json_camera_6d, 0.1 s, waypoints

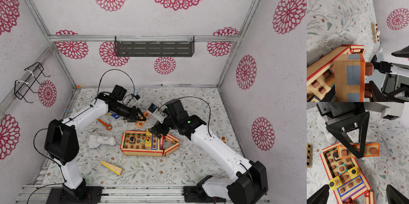R 10 107 771, -59 12 79, 53 -68 50, 91. L -60 95 833, 81 45 38, 52 -24 -82, 43. Camera 890, -1 -63 -77
{"right": {"position": [0.010, 0.107, 0.771], "rotation": [-0.606, -0.719, -0.341, 0.529, -0.684, 0.502], "gripper": 0.091}, "left": {"position": [-0.060, 0.095, 0.833], "rotation": [0.273, -0.861, 0.429, 0.520, -0.243, -0.819], "gripper": 0.043}}

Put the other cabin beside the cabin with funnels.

{"right": {"position": [-0.014, 0.082, 0.778], "rotation": [-0.587, -0.690, -0.424, 0.494, -0.720, 0.488], "gripper": 0.091}, "left": {"position": [-0.058, 0.083, 0.831], "rotation": [0.274, -0.878, 0.392, 0.486, -0.225, -0.844], "gripper": 0.000}}
